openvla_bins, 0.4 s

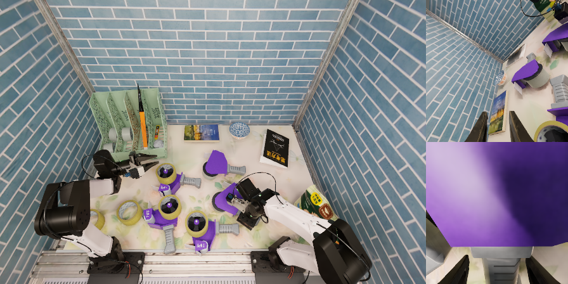R 145 319 840, -9 53 84, 56 -67 48, 64. L -240 74 814, 95 -23 21, 17 95 26, 25. Camera 880, 1 -64 -77

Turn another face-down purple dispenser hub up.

128 130 131 130 128 128 181 128 128 128 128 128 128 74
